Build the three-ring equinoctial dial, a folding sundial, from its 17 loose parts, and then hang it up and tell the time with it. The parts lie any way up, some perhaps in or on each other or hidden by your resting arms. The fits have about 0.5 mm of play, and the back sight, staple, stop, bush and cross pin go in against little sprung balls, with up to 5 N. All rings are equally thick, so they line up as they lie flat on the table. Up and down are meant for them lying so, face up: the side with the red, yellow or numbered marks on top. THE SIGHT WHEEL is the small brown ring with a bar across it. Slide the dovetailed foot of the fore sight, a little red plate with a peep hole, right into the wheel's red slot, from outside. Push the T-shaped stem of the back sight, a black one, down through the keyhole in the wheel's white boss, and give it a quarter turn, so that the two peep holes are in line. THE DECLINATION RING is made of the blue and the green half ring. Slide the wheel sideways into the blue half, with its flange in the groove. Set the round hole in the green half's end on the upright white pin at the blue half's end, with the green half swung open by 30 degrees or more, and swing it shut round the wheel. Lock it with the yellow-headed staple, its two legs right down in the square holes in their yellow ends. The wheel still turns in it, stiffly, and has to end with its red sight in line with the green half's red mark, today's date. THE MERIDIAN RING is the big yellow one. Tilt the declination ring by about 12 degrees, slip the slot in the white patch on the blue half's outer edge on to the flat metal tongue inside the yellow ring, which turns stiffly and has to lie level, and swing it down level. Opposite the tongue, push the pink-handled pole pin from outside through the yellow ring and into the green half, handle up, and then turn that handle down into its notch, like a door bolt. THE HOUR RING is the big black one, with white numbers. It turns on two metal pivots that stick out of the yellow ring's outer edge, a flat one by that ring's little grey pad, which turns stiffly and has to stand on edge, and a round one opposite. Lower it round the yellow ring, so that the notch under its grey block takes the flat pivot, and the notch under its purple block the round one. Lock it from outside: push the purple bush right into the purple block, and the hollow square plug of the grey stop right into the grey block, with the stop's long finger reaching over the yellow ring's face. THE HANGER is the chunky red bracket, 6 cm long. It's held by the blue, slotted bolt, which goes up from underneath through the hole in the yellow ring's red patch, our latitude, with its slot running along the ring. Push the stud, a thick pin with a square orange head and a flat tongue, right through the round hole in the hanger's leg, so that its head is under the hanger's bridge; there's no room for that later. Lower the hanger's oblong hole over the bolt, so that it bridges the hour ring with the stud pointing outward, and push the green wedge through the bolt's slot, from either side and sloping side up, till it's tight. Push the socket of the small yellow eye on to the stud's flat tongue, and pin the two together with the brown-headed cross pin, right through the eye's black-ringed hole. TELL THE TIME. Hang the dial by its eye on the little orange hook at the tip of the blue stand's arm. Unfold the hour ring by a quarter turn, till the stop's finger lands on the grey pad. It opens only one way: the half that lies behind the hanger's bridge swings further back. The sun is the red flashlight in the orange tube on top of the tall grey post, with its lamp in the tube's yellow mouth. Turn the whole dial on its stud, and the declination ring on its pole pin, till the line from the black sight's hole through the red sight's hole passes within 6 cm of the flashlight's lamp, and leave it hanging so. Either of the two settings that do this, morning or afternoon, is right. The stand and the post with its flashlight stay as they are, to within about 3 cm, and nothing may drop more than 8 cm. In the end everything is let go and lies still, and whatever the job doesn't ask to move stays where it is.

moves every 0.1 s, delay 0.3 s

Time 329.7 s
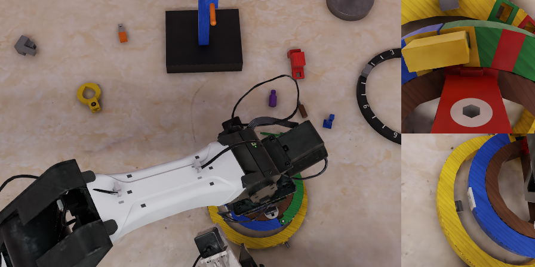C567 R514696279499566575589467530031 L528701305520597513591477534011

L501499498
L501499498
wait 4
L500498499
L501498498
L501498498
L501501499
L502503500
L501506500
L501509500
L501510499
L501510499500501500490
L501509500
L501507500500501500490
L501506499499501501490
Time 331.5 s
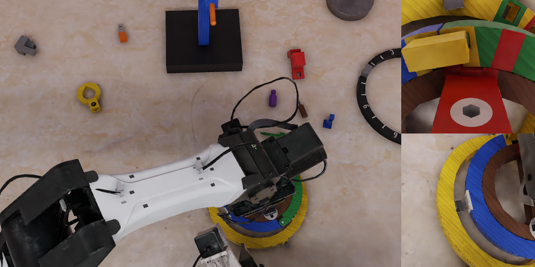C567 R514696279499566575589467530031 L528702304519597513591477535011

L500506499
L500505499498501502490
L500503499498501502490
L500501500498501502490
